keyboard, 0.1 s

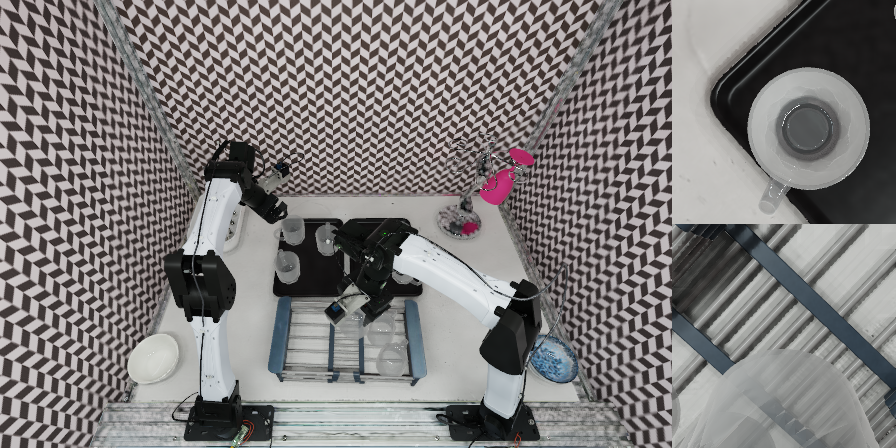R 43 706 310, -25 95 -20, -67 -2 74, 66. L -185 680 619, 29 87 40, 74 6 -67, 91. Camera 887, 0 78 63, 100 0 0

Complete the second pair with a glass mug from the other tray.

R> x41 L> r1
